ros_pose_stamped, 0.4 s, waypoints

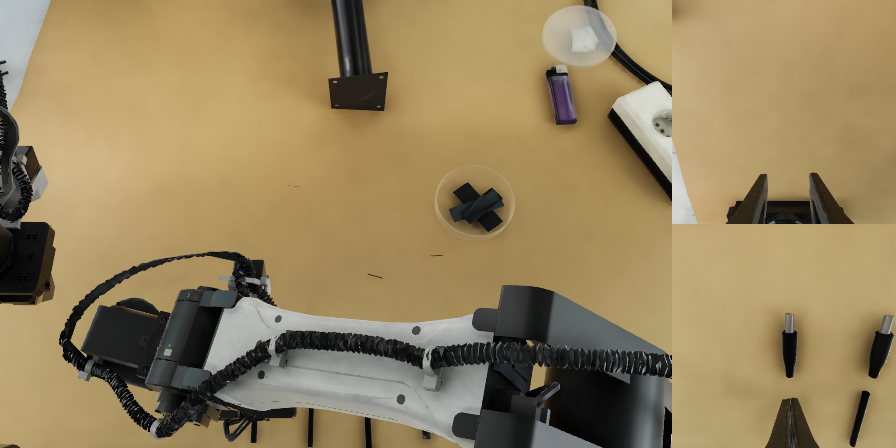R 117 91 21, 9 -2 -100, 0 -100 2, 1. L 198 308 94, -1 0 -100, 0 -100 0, 30. Camera 2 -3 711, 40 2 -92, 1 -100 -1
right_pose: {position: {x: 0.1166, y: 0.0910, z: 0.0209}, orientation: {x: 0.999, y: 0.000, z: 0.044, w: 0.012}}
right_gripper: {position: 0.0015}
left_pose: {position: {x: 0.1977, y: 0.3078, z: 0.0939}, orientation: {x: 1.000, y: 0.000, z: -0.004, w: 0.001}}
left_gripper: {position: 0.0303}

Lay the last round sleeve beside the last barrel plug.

right_pose: {position: {x: 0.1166, y: 0.0909, z: 0.0185}, orientation: {x: 0.999, y: -0.004, z: 0.043, w: 0.013}}
right_gripper: {position: 0.0131}
left_pose: {position: {x: 0.1979, y: 0.3078, z: 0.0937}, orientation: {x: 1.000, y: 0.000, z: -0.004, w: 0.001}}
left_gripper: {position: 0.0311}
